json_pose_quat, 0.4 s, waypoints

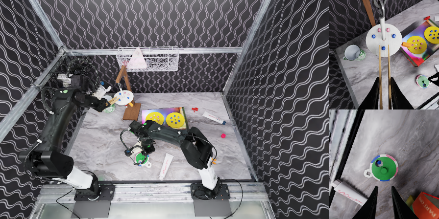R 191 49 80, -10 19 -98, 88 47 0, 30. L 383 248 288, 52 -29 -80, -52 -85 -3, 21. Camera -126 -70 867, 63 0 -78, -1 -100 -1
{"right": {"position": [0.191, 0.049, 0.080], "rotation": [0.091, -0.510, -0.854, -0.056], "gripper": 0.030}, "left": {"position": [0.383, 0.248, 0.288], "rotation": [0.071, 0.913, -0.262, 0.305], "gripper": 0.021}}

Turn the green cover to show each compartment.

{"right": {"position": [0.190, 0.047, 0.078], "rotation": [0.092, -0.510, -0.854, -0.053]}}
